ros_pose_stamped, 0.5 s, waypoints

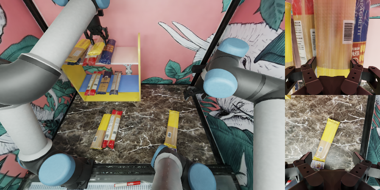R 337 -315 351, 8 2 -100, 14 -99 0, 84. L 632 249 474, -1 0 -100, 6 -100 0, 64. Camera -27 -59 798, 63 3 -77, 6 -100 1
right_pose: {position: {x: 0.3367, y: -0.3151, z: 0.3508}, orientation: {x: -0.997, y: -0.072, z: -0.042, w: 0.005}}
right_gripper: {position: 0.0845}
left_pose: {position: {x: 0.6324, y: 0.2488, z: 0.4739}, orientation: {x: -0.999, y: -0.032, z: 0.004, w: 0.002}}
left_gripper: {position: 0.0635}

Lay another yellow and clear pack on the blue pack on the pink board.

right_pose: {position: {x: 0.3368, y: -0.3158, z: 0.3501}, orientation: {x: -0.996, y: -0.072, z: -0.042, w: 0.003}}
right_gripper: {position: 0.0847}
left_pose: {position: {x: 0.6324, y: 0.2488, z: 0.4659}, orientation: {x: -0.999, y: -0.032, z: 0.004, w: -0.003}}
left_gripper: {position: 0.0847}
